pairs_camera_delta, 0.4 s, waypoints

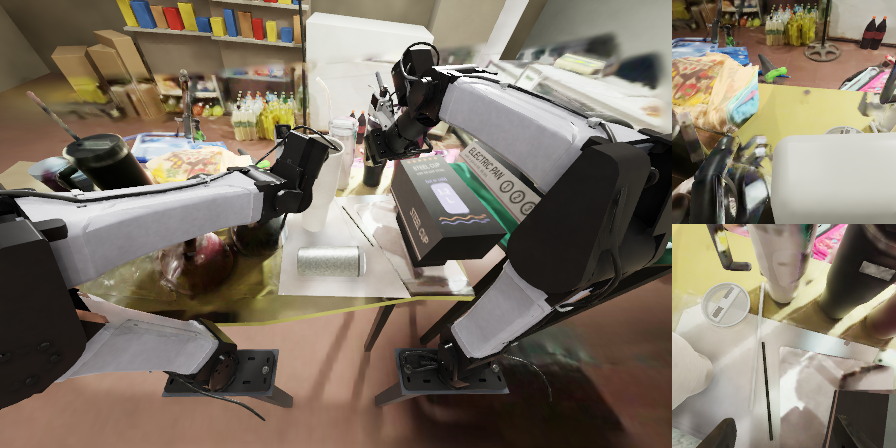R 106 -165 566, -24 12 96, 93 -28 26, 62. L -126 -114 554, -31 -37 88, 95 -13 28, 15. Camera 567, 1 -65 -76

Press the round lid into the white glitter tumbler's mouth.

R: position x=+1 y=+0 z=+0 rotation rx=-0.3 ry=+0.3 rz=+0.3 grip=-1 | L: position x=+4 y=-39 z=-56 rotation rx=+5.2 ry=+4.2 rz=-1.5 grip=-15
